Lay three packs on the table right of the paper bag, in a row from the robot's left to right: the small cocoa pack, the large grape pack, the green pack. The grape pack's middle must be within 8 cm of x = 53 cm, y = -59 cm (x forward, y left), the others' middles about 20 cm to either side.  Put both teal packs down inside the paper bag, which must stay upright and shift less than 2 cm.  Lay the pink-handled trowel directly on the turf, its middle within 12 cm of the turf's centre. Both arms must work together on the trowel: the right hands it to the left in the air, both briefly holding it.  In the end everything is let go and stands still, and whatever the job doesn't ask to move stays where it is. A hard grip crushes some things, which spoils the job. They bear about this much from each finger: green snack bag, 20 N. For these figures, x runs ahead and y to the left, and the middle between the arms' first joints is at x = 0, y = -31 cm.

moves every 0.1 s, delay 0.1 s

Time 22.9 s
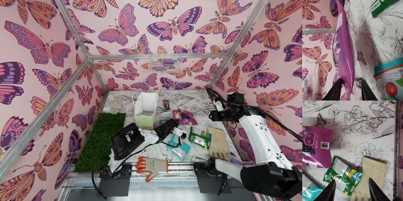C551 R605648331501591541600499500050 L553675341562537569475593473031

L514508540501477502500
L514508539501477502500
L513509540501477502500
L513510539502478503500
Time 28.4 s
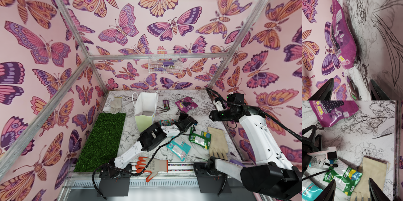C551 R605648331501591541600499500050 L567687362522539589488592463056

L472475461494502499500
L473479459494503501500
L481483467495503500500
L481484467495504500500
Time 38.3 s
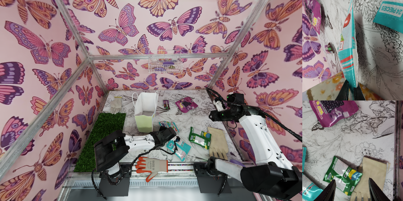C551 R605648331501591541600499500050 L525682326525566571473575440008

L497478493498494494500
L489472482493489493500
L486469479492487493500
L484456472490485489500
L481449466489484488500
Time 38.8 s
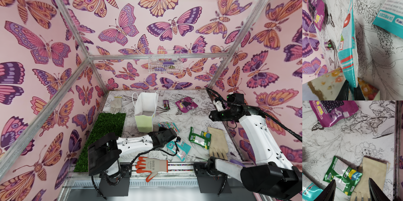C551 R605648331501591541600499500050 L523673320524569568484572433008

L479441460488484486500
L480436459488484485500
L477439462489483485500
L473445464488483487500
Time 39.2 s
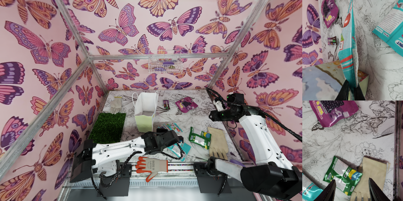C551 R605648331501591541600499500050 L521652308530571563504565424008

L467448467489484489500
L463447470490484490500
L457446475491484490500
L453446479492484490500
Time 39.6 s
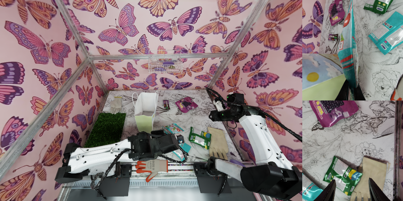C551 R605648331501591541600499500050 L514634297533574559522555419008

L449448487493485491500
L448449492494486492500
L453450505495486491500
L460452516495486489500
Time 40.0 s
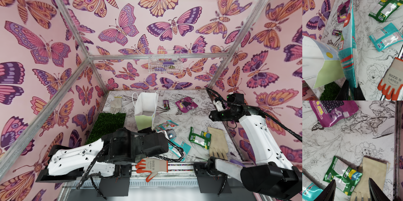C551 R605648331501591541600499500050 L502615293537573558539545419008

L466462528496485489500
L472470533496485490500
L479481531496488493500
L486486526497491496500
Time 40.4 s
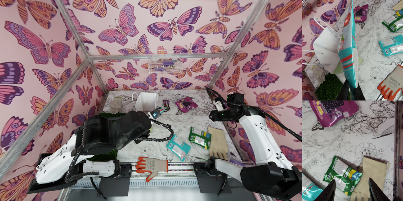C551 R605648331501591541600499500050 L491603305534570563561535428008

L492492520497494498500
L496496517498496499500
L496496514499497499500
L496495512500497499500
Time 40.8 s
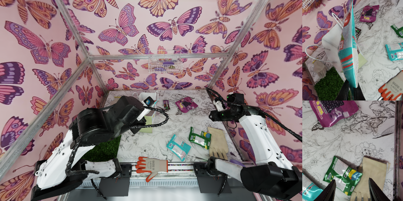C551 R605648331501591541600499500050 L487602311530571563567531433008

L498494511
L499495510500498499500
L500495509
L500495509500498499500
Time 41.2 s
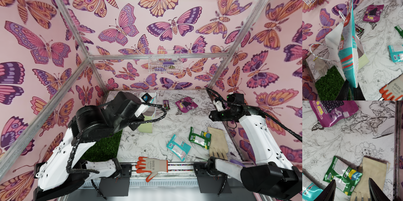C551 R605648331501591541600499500050 L486601314528571564570530436008

L499495509501498500500
L498496509501498500500
L499496507
L501497505
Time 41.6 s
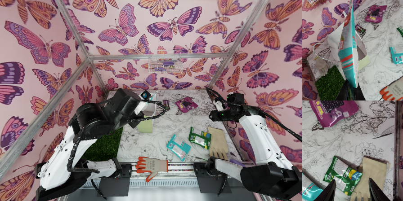C551 R605648331501591541600499500050 L485600316526572565572530438008

L502497503
L503497503
L503497503
L503497503
L503497503
L503497503
L502497502
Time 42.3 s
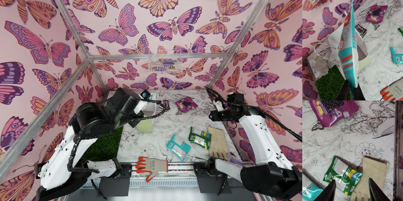C551 R605648331501591541600499500050 L485600316526571565572530438008

L501498502
L500498501
hold
hold
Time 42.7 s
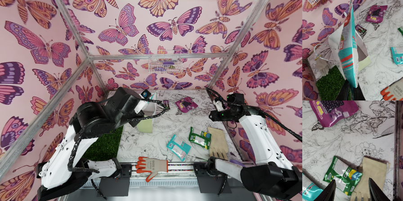C551 R605648331501591541600499500050 L485600316526571565572531437008

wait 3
L504497512500493494500
L507496524499487488500
L510501536497480485500
L513507541495477483500
L514517539492477484500
